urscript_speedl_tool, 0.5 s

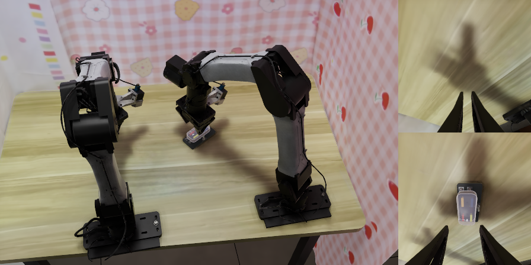R -15 919 762, -7 100 5, 67 8 -74, 55. L -249 901 732, 0 100 1, 68 1 -74, 16. Camera 980, 0 78 62, 100 0 0

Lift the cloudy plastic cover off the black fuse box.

speedl(in_tool([-0.002, 0.001, 0.008, -0.03, 0.00, -0.02]), a=5) # right
rq_move(106) # right
speedl(in_tool([-0.001, 0.001, -0.001, 0.00, -0.01, 0.01]), a=5) # left
rq_move(213) # left
